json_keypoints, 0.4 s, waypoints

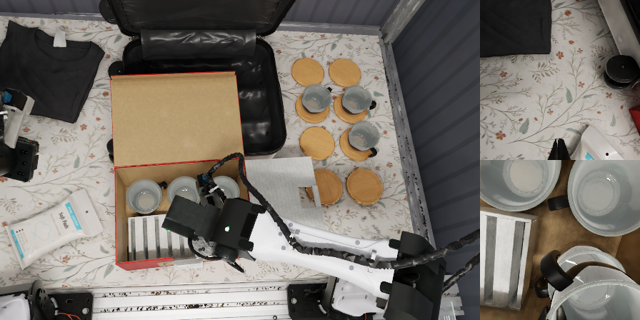R 139 -40 106, 19 5 -98, 25 -97 0, 6. L 292 306 182, 54 -15 -83, -26 -97 1, 0. Camera 1 7 886, 35 -13 -93, -4 -99 12
{"right": {"points": [115.6, -46.3, 223.5, 135.6, -27.4, 105.9, 142.2, -52.7, 105.9]}, "left": {"points": [226.9, 323.9, 281.5, 289.1, 296.1, 182.2, 294.3, 315.4, 182.1]}}

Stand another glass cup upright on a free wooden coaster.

{"right": {"points": [125.9, -46.3, 293.6, 146.3, -30.9, 175.9, 151.5, -50.2, 176.0]}, "left": {"points": [227.2, 323.5, 281.5, 289.0, 295.6, 182.0, 294.2, 314.9, 181.8]}}
